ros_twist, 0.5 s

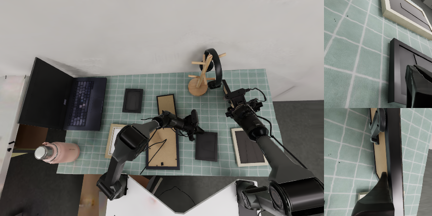R 364 -295 160, 35 -35 -87, 23 -87 45, 70. L 262 -121 43, -21 -85 -49, -89 -3 45, 0. Camera 153 8 893, 27 10 -96, 4 -100 -9

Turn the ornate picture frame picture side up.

right_twist: {linear: {x: 0.007, y: -0.025, z: -0.056}, angular: {x: 0.09, y: 0.00, z: 0.01}}
right_gripper: {position: 0.095}
left_twist: {linear: {x: -0.050, y: 0.048, z: 0.026}, angular: {x: -0.03, y: 0.20, z: -0.04}}
left_gripper: {position: 0.000}
